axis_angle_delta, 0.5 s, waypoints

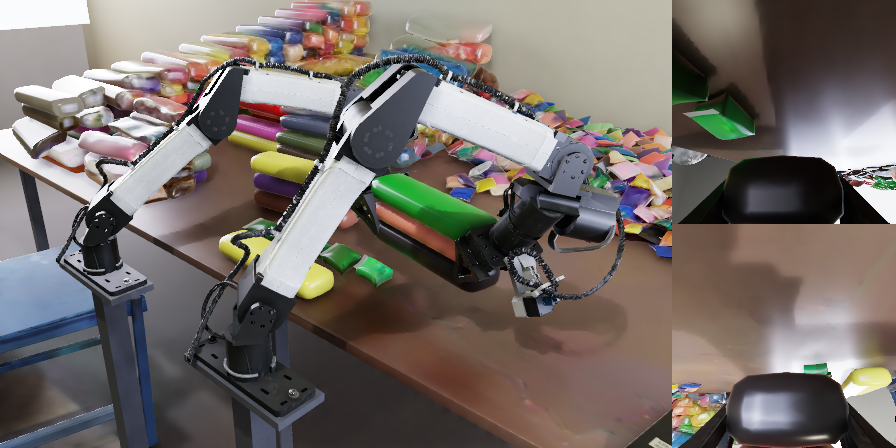R 337 -358 87, 15 57 -81, -96 26 0, 69. L 396 -140 81, -14 -56 -81, 96 -28 3, 70. Camera -413 -786 529, 66 64 -40, 70 -72 0

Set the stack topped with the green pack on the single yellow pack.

right position: -3.5 3.1 0.9; rotation: 0.16 0.20 0.97 1.8; gripper: 4.5
left position: -4.0 3.3 1.4; rotation: -0.10 -0.04 0.99 1.6; gripper: 4.5
